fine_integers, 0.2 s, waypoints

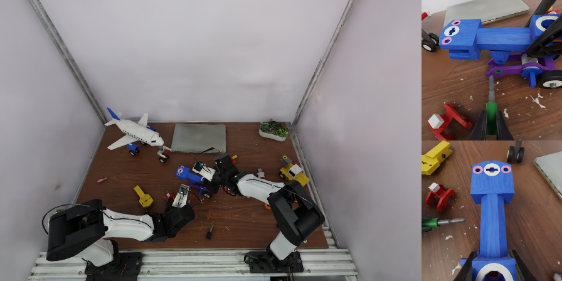R 308 -25 85, 32 67 -67, 92 -39 6, 36. L 234 57 59, 85 -15 -51, -26 -96 -14, 12. Camera -120 -53 896, 63 -1 -78, -1 -100 1
30843,-2540,8529,-21066,-14384,-9800,3590,23398,5734,5856,26846,-4661,15478,1223

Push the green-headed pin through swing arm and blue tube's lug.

30479,-2366,7236,-21166,-14253,-9020,2126,23395,5742,5849,26846,-4664,15478,0
